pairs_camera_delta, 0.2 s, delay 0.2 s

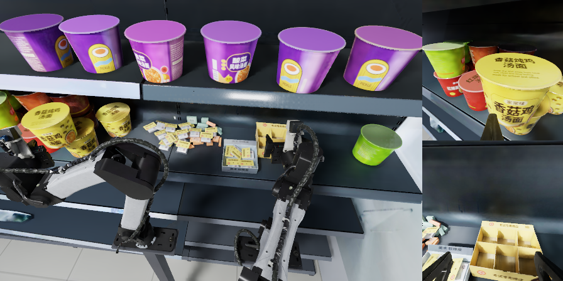R 232 -9 725, -1 -63 78, 100 -1 1, 93. L -531 9 667, -38 -64 67, 92 -27 27, 0. Camera 657, 0 -71 -70

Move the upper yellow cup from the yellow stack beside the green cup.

R: position x=-151 y=-32 z=+12 rotation rx=+4.3 ry=-18.5 rz=-16.4 grip=+1 | L: position x=-79 y=-9 z=-7 rotation rx=+1.3 ry=+9.0 rz=+9.1
